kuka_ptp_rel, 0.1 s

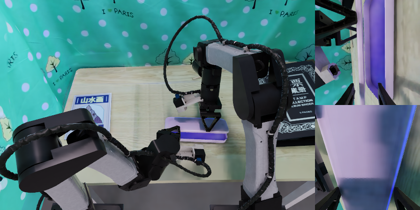R joints 14 122 94 -86 -6 -75, 293 -137 53, -42 1 -91, 91 -4 -42, 80. L joints -62 94 19 46 -33 66, 246 -34 54, 83 -39 -40, -42 5 -91, 37. Camera -132 -2 700, 61 4 -79, 2 -100 -4

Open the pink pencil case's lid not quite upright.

R: GRIP(75.7)
L: PTP_REL {A1 0.51, A2 0.70, A3 0.42, A4 0.41, A5 0.46, A6 0.23}
L: GRIP(36.2)
